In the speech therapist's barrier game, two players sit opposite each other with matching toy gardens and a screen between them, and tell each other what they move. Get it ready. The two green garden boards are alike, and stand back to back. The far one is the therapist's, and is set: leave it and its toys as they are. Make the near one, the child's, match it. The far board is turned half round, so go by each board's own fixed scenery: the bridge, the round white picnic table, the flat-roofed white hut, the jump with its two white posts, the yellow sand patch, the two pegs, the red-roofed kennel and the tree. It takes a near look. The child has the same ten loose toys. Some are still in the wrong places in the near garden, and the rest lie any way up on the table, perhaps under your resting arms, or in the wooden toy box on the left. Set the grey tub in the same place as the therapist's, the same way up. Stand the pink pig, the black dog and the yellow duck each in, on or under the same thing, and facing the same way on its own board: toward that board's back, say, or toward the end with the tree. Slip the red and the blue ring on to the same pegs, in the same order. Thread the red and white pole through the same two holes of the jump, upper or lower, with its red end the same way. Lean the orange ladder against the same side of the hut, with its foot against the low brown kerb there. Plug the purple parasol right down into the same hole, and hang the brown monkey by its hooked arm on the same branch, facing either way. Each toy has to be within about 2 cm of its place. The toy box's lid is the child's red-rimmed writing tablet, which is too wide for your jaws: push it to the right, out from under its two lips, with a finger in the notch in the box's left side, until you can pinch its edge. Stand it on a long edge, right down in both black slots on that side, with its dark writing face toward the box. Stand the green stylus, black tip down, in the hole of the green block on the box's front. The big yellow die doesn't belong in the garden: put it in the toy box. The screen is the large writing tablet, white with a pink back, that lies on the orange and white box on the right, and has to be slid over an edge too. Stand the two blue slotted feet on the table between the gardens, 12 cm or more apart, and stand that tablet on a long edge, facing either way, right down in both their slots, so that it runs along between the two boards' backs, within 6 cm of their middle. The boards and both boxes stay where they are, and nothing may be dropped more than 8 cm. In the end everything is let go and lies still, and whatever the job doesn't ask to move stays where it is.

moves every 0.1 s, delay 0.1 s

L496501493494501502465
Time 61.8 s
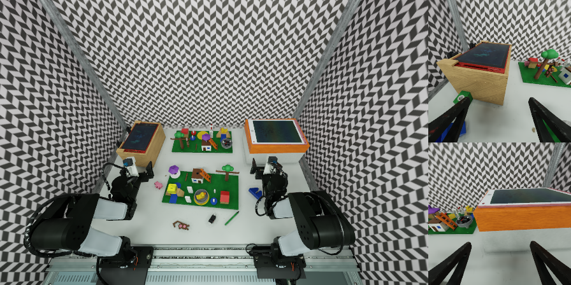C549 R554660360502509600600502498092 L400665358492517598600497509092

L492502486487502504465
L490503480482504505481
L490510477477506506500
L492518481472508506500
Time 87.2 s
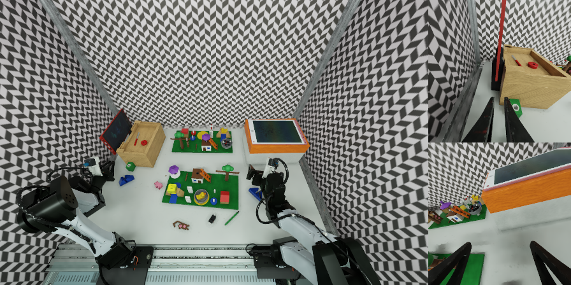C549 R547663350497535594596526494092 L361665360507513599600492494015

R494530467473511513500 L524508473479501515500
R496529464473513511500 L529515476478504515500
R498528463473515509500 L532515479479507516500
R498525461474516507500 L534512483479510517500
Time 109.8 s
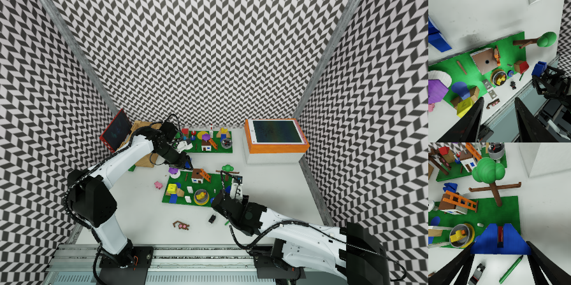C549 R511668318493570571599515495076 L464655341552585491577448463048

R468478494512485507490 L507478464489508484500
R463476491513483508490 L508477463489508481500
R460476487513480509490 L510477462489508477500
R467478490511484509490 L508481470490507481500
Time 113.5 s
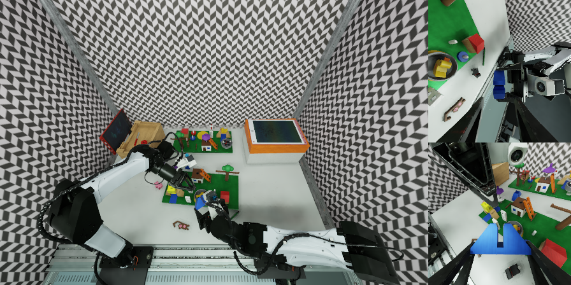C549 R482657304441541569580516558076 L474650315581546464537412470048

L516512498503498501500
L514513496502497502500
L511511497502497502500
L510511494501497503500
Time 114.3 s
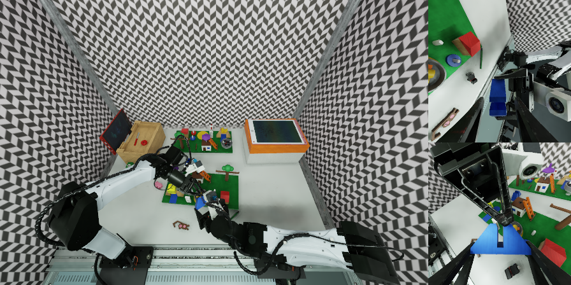C549 R482657304441542570580516558076 L482654311581547463537412470048

L505507498501498502500
L503507497
L502507495500498502500
L502506495500499502500
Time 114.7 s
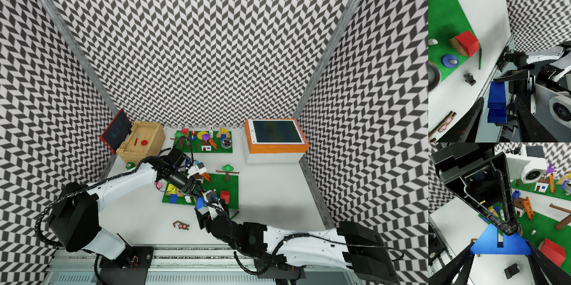C549 R482657304442542570580515558076 L484656309580546463537412470048

L501504497
L499504500
L498504501
L498504501
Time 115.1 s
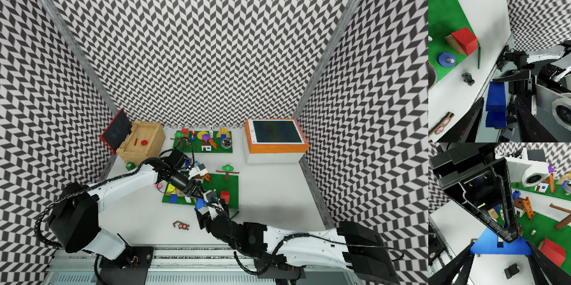C549 R482657304442542570580515558076 L485656308580546462537412471048

L498504501
L498504500
L498503500
hold
hold
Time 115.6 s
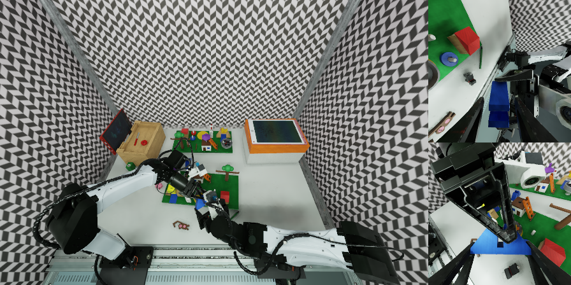C549 R482657304442542570580515558076 L485657308580547463538412471048

hold
hold
hold
L500499500499500499467
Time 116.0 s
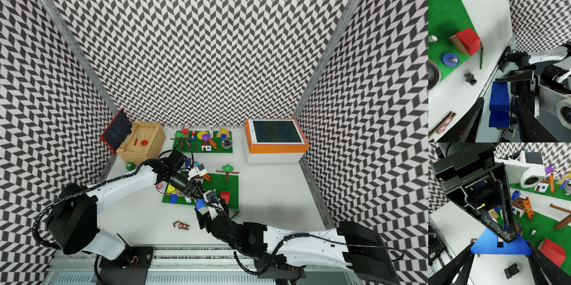C549 R482657304442542570580515558076 L485657308580548464539413470048

L500499500499500499467
L500499500500500499481
L501500499500500500489
L501500499499500500489
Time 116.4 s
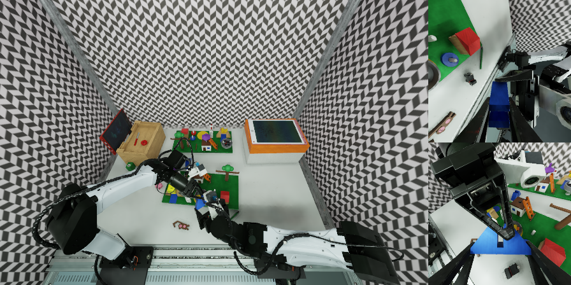C549 R482657304442542570580515558076 L485657308580548464538413470026

L500500500499500500489
hold
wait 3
R499500500500500500515
R499500500500500500515
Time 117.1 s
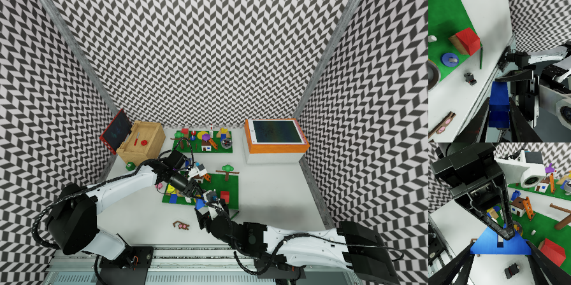C549 R482657304442542570580515558077 L485657308580548464538413470026

R499500500500499500512
R500503499
R500504498
R499505498
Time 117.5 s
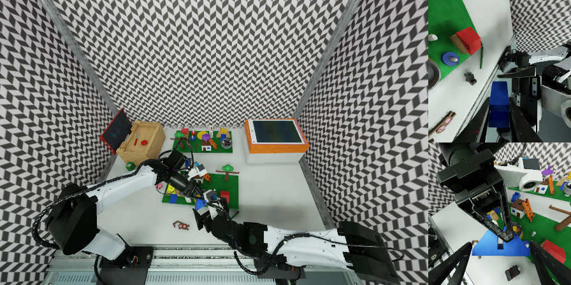C549 R482656304441540570580517557090 L484657308580548464539413471026

R513500492499502496500
R526494487498506494500
R527494488499507494500
R530495484499506493500 L502499501499500500490
R533504481498504490500 L502500503498500502490
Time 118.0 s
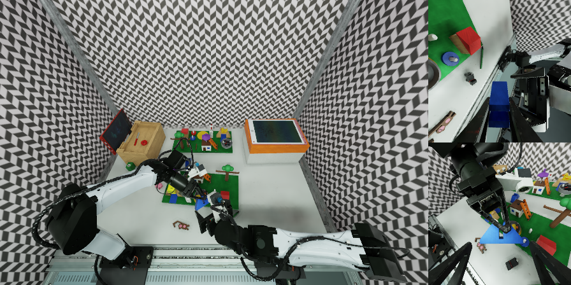C549 R486651300442540571581518556090 L484657308580548464539413471026

R539509482495501486500 L509494510497499505490
R544508489492501483500 L517486518497499507490
R544513504490502482500 L523479526500498507490
R541520512489502482500 L525478527501498508490
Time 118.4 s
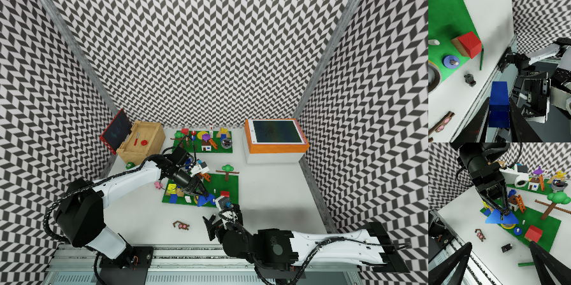C549 R495648295444546569581516556090 L488655312578550463542413474026

R538525517487502482500 L523481526500497509490
R534524515488501485500 L522483528501495508490
R531518513488500488500 L520484530502494508490
R531516513489500490500 L519484531503493507490
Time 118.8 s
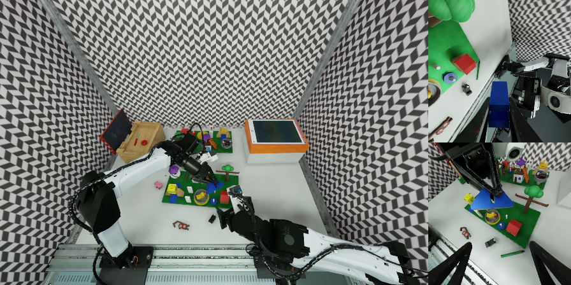C549 R506650303454556569587513547090 L496648321577553465546415473026

R523513507491498492500 L515488525503494506490
R522511506491498494500 L511489528504491506490
R524510506491499496500 L508490533504489506490
R529509510491502497500 L509487541506487506490
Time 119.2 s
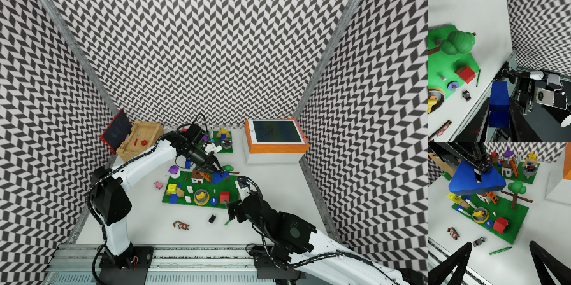C549 R516652310462564567591512540090 L502643331576558471552419474026

R521508505493500497500 L507489535506489505490
R517511502492499497500 L502491536506488504490
R518514503491499498500 L497492541507485504490
R524516507490502499500 L496490550509483503490
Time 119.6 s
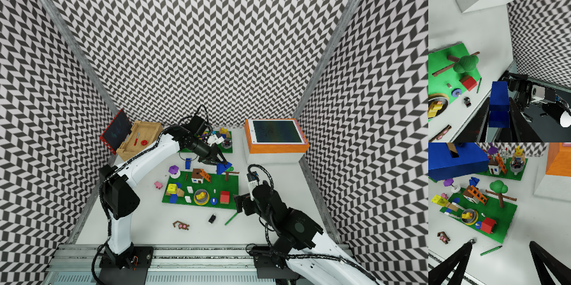C549 R525653314468567567594512532090 L505639340577561481556421475026

R517514504491500499500 L495491545509485503490
R504512497493496499500 L493492548509483503490
R495510492494493500500 L490493550510482503490
R495507492495494500500 L490493550510482502490
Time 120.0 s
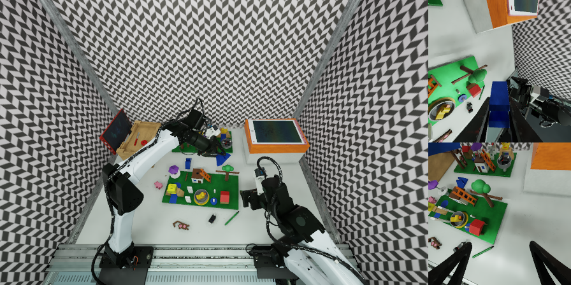C549 R532655318473570566596513525090 L503638350576564493562424479026

R496507493496496500500 L486493555511480503490
R497507494496497499500 L483493558512478503490
R498507494496497499500 L485493553512480503490
R499506495497498499500 L482496554513479504490
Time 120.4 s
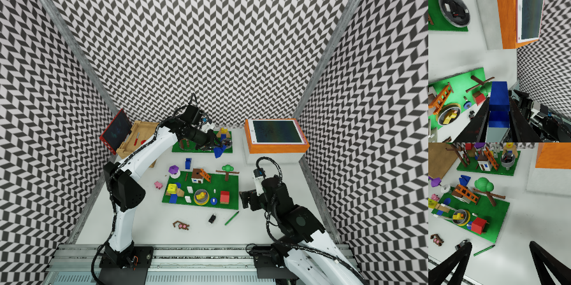C549 R531656317471571565595514528090 L500639360574567506567427486026

R499505497497498499500 L481497556514478504490
R499503498 L483497550514480504490
R500502499 L482503551515479506490
L481510552515478509490
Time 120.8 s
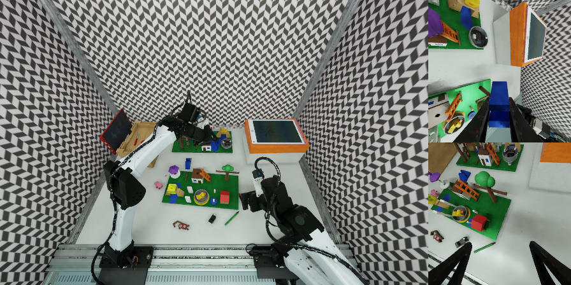C549 R530657316470573562595514529090 L495641371568570521573432493026

L484511544513482508490
L486522540512483512490
L487529536512483516490
L490523531512486514490
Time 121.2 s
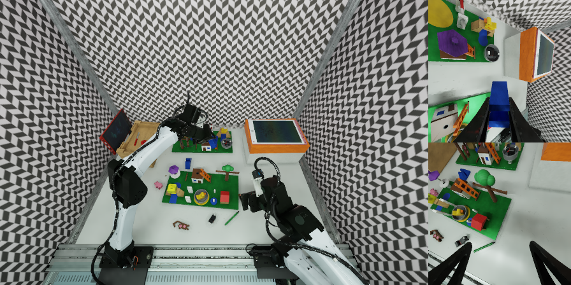C549 R530658316470574561595514530090 L491646381556574536580440500026

L493529525512488516490
L498532518512491518490
L499525516512492516490
L501528513512494518490
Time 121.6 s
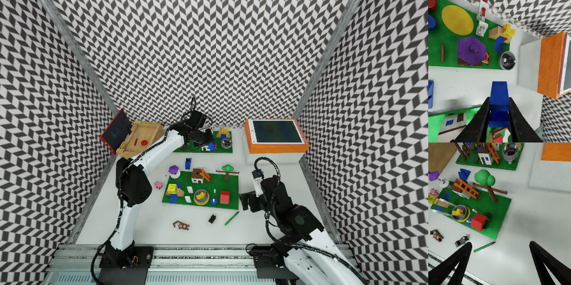C549 R530658316470574561595514530090 L490658384541580543588453504026

L499531510512495521490
L497524511512496518490
L498528506511498520490
L497528504511499521490
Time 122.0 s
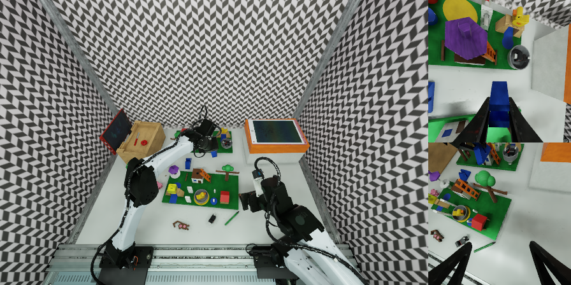C549 R530657316470573561595514530090 L492669382528585545595467503026

L496524506512499519490
L497521503511500517490
L497516503510500514490
L496511505510500512490
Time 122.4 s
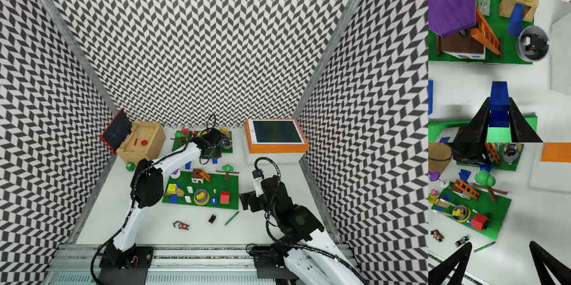C549 R530657316470573561595514530090 L493678378517587546598482498026

L497508506510500510490
L496506506509499509490
L496505507509499508490
L496504507508499507490
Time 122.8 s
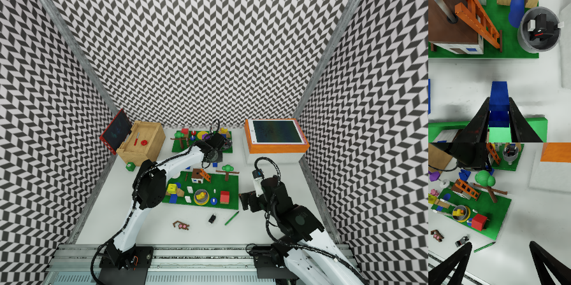C549 R530657316470573561595514530090 L494682376513588546599488495026

L496505507508499507490
L496504507508499507490
L496504507508499507490
L496503508508498507490
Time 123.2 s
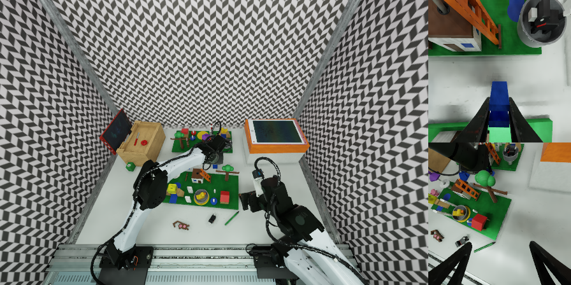C549 R530657316470573561595514530090 L494684375511588546599491493026

L495500509508498506490
L494498511508497505490
L494497511508497504490
L494496511508497504490
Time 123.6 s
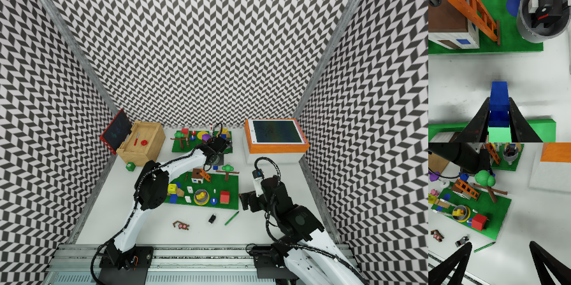C549 R530657316470573561595514530090 L495685374510588546599492492026

L494496511508497504490
L494495510507497504490
L495496508506498503490
L496497506504498503490
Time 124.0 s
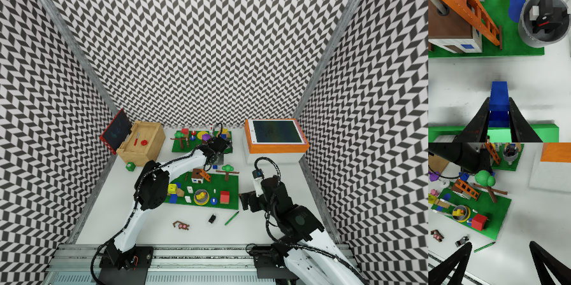C549 R530657316470573561595514530090 L494685376508586550600495493026

L497498503502499502490
L499498501
hold
hold
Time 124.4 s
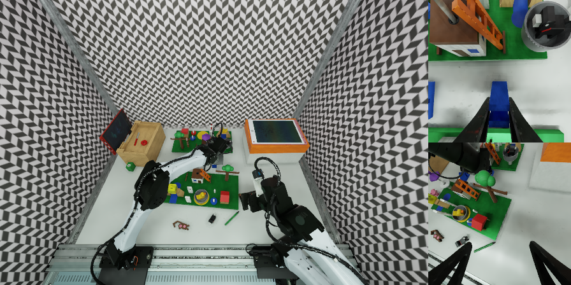C549 R530657316470573561595514530090 L493685377505585552600497494026

hold
L500504499
L500508499498500501490
L499511499
L499513499
L499511499498500501490
L499509499498500501490
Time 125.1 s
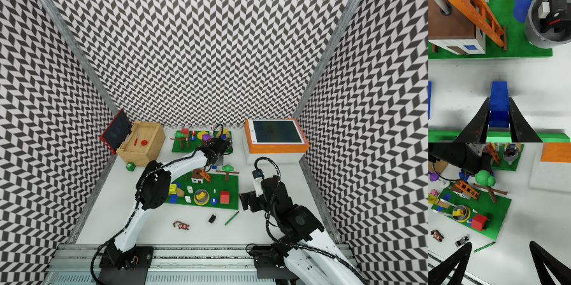C549 R530657316470573561595514530090 L492687376504586551600499494026

L499508499
L499508499
L499507499498500501490
L500505499
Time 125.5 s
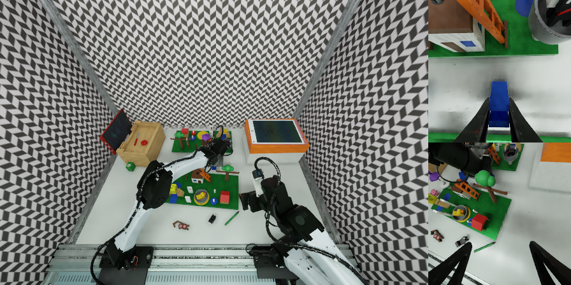C549 R530657316470573561595514530090 L492689376503586550600499494026

L500505499
L500503499
hold
hold
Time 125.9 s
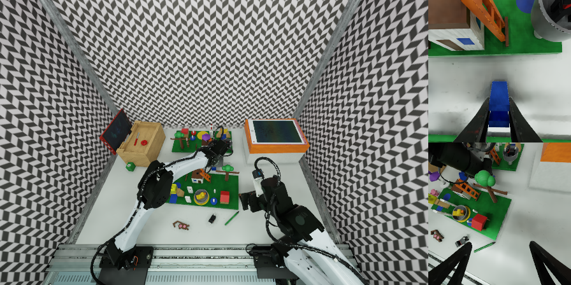C549 R530657316470573561595514530090 L492691376503587550600500494026

R515504499495504495500 L500500500499500500526
R530508497489507489500 L500500500499500500526
R538509496486508487500 L499486497499500500519
R538512492484507488500 L496476493
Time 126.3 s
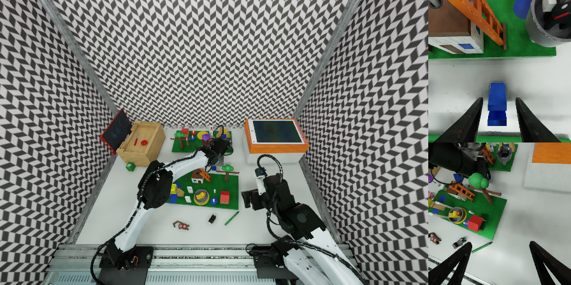C549 R535656317476576561596511524090 L493689377504586551600499494051

R535513489483505489500 L495464490499500501500
R538510489483506491500 L494454494501500499500
R541508491482507492500 L492446497502499498500
R531508490485505494500 L493451500503499497500
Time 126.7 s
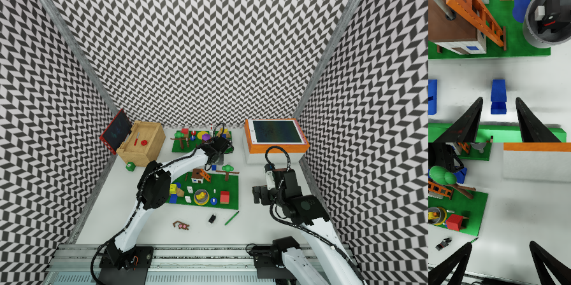C549 R548657318491584553599503511090 L492684376503587550600500494051

R525508488485503496500 L492448506506501497500
R522508487485502498500 L490450508507503497500
R527505488485505499500 L490447512509505498500
R518505489488503500500 L487441515512507498500
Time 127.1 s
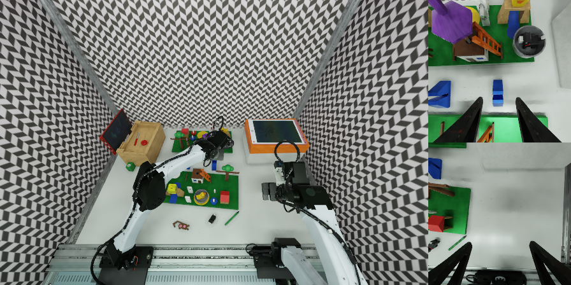C549 R558657319500590544600499501090 L493673377506584554600498491051

R505507488491499501500 L483436517513508500500
R497507488493497501500 L482434517514510501500
R496506489494497501500 L485450512511507501500
R496506490495498501500 L485452510511508502500
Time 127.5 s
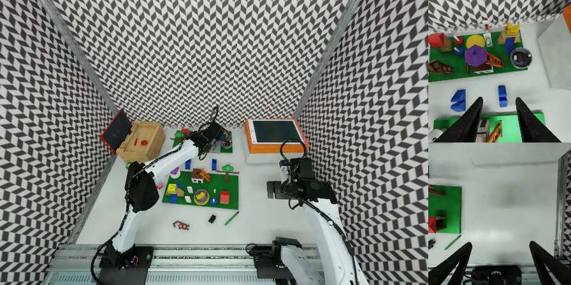C549 R562657318502592539600498498090 L490659381510579561599500483051

R497505491495498501500 L483450508512510504500
R497505492496499502500 L481449507512510504500
R498504494497499501500 L481444500513513506500
R499503497 L484444493512516509500
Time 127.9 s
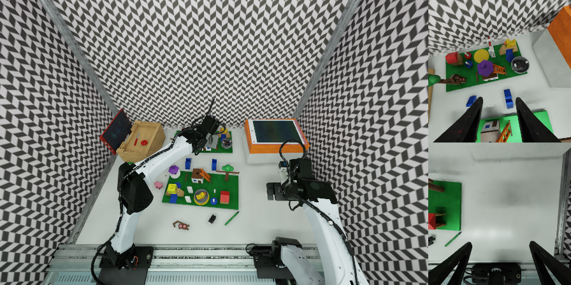C549 R562658317501593537600499500090 L487650383512574566597506475051

R499502498 L489458491509513509500
L494467485507515511500
L497475479504517513500
L503484469501520515500
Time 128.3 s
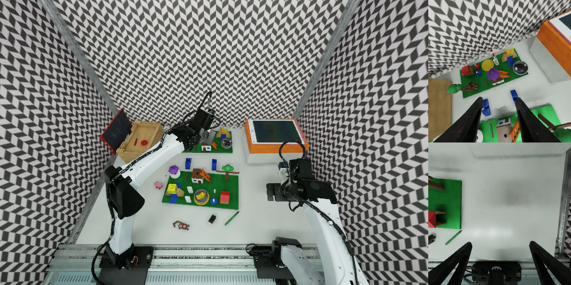C549 R561658316501594535600499500090 L484636382516568571591518463051

L509490461498522516500
L514500455495523516500
L515510452492523516500
L513518454490521515500
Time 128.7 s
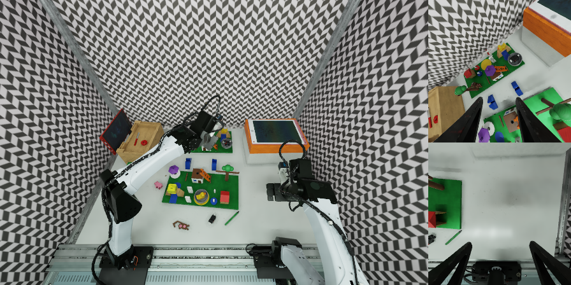C549 R561658316501594535600499500090 L488634373518572567578531446051

L511523456489520514500
L507521463490516511500
L506524463489515510500
L506526461487515510500
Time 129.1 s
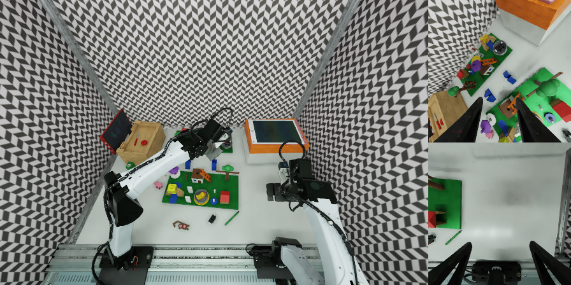C549 R561658316501594535600499500090 L493640363518579558562537431051

L505525463488514509500
L505528460486514509500
L504533458484514510500
L502531462485512509500
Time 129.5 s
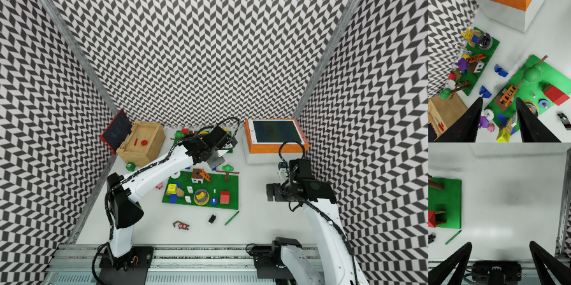C549 R561659316500594535600499500090 L495645353517585549550536421051

L501535460483512509500
L500541458482513510500
L498540460482511509500
L497541458481511509500
